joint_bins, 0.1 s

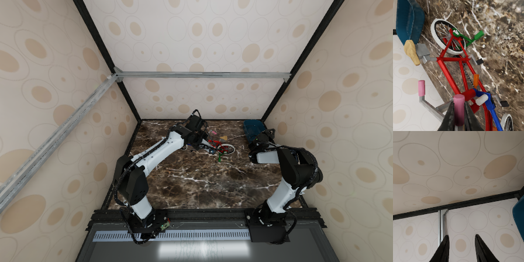R joints 3 106 42 73 55 97, 429 -424 216, 60 -80 8, 25 9 -97, 33. L joints -37 101 89 -42 13 97, 348 -3 210, 33 -53 -78, -56 56 -61, 12. Camera -55 63 793, 65 -1 -76, -1 -100 1

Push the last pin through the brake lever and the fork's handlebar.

128 128 128 128 128 128 90 132 132 135 119 135 138 29
